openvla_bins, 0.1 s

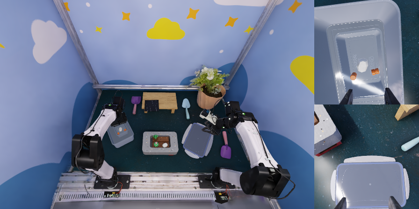R 289 133 771, -50 28 82, 52 -66 54, 47. L -255 125 874, -15 39 91, 91 -30 28, 36. Camera 880, 2 -63 -78

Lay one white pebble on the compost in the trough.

128 128 128 128 128 128 129 127 130 130 128 127 126 96
